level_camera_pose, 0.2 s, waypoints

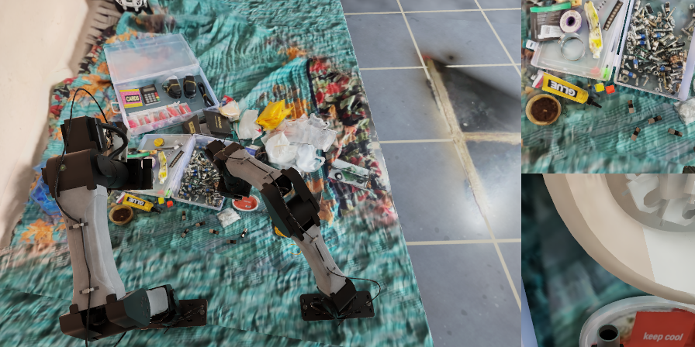R -94 958 462, 0 100 0, 98 0 -20, 9. L -319 658 375, -3 89 46, 100 1 4, 92. Camera 975, -1 87 50, 100 2 0
R477739366500600500598500480009 L420665344497589546600501504092

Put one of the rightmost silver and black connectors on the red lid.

R478741364500600499598500481022 L420664344
